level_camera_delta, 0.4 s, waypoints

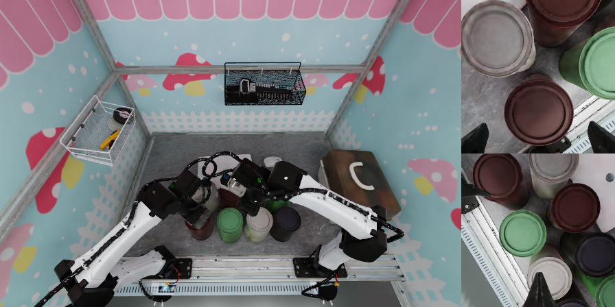R 40 613 273, -33 93 17, 46 0 89, 0. L -129 680 276, 20 94 26, 79 0 -62, 99. Camera 878, 0 78 63, 100 0 0

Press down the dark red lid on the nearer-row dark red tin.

R494501500500499500500 L447462554502469500501
